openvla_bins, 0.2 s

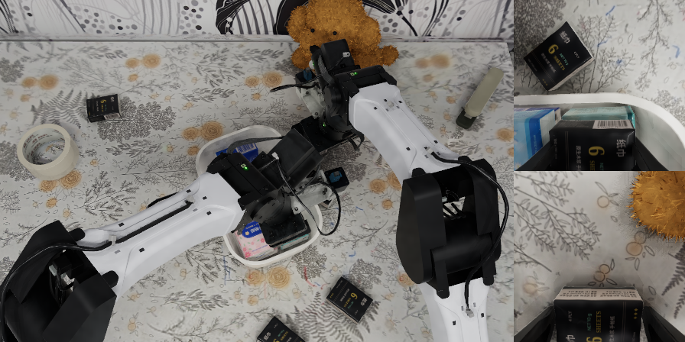R 124 -57 911, -9 24 97, 89 -41 18, 80. L 54 75 806, 32 24 92, 34 87 -35, 57. Camera 808, -1 -44 -90

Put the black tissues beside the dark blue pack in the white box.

128 127 127 129 127 128 223 128 127 127 128 128 128 150
